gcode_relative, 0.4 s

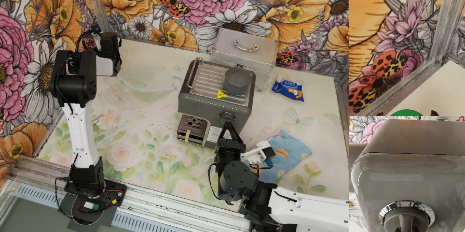R 209 -64 228, 99 14 -1, -1 -2 -100, 10. L 542 506 107, 65 68 -34, 72 -69 2, 41. Camera -130 11 771, 52 12 -84, 25 -97 1

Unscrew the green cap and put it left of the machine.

T1 G91 G1 X-0.2 Y-0.9 Z-0.3 A1.0 B0.2 C-0.2 S41.7
T2 G91 G1 X1.0 Y0.1 Z8.7 A0.0 B0.2 C0.0 S33.0
